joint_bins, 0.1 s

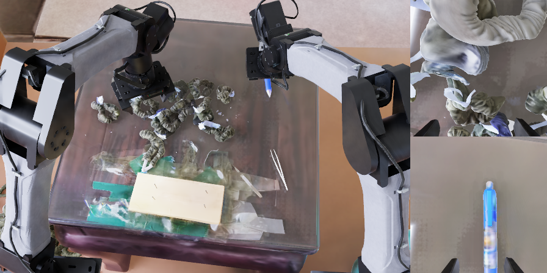R joints 24 126 94 -29 10 16, 492 -113 38, 49 5 -87, 10 -100 0, 44. L joints -23 125 99 -65 1 -50, 380 152 38, -3 1 -100, 46 -89 -2, 74. Camera -88 -7 843, 44 3 -90, 5 -100 0

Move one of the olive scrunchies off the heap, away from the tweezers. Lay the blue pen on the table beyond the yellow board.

128 130 128 130 128 128 123 128 129 126 131 128 128 202
